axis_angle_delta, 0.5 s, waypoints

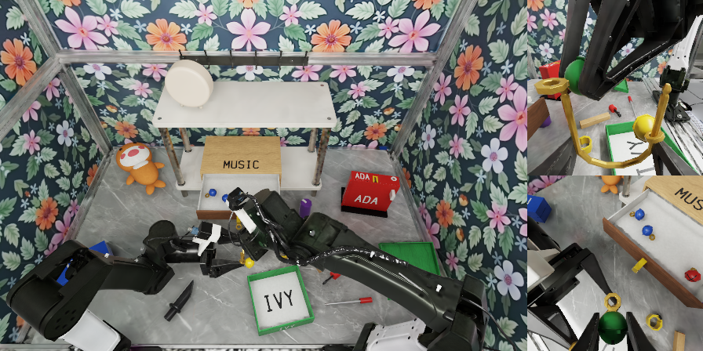R 234 -6 243, 48 51 -72, 73 -69 0, 25. L 215 11 181, 0 -100 -1, -100 0 1, 68. Camera -130 -44 883, 64 -1 -76, 0 -100 1

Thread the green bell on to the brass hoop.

right position: -0.2 -0.6 -1.3; rotation: -0.77 0.61 -0.17 2.7; gripper: 1.4
left position: -0.1 0.0 0.3; rotation: -0.35 -0.89 -0.29 1.5; gripper: 5.7
